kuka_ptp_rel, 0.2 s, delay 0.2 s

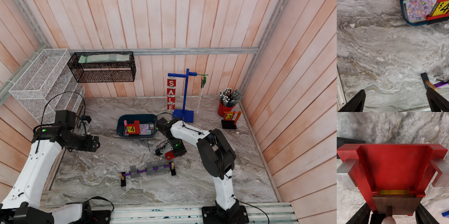R joints 37 115 84 -62 13 -71, 309 -120 53, 8 -22 -97, 95 32 0, 61. L joints 3 71 69 -67 6 11, 271 300 208, 37 -8 -92, -16 -99 2, 86. Camera -114 -51 893, 64 -2 -77, -3 -100 0

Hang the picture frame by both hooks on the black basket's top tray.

R: PTP_REL {A1 -1.31, A2 0.32, A3 3.79, A4 -2.31, A5 -8.62, A6 -0.78}
R: GRIP(54.8)
L: PTP_REL {A1 0.87, A2 -2.57, A3 -3.61, A4 4.41, A5 7.65, A6 2.12}
L: GRIP(86.5)
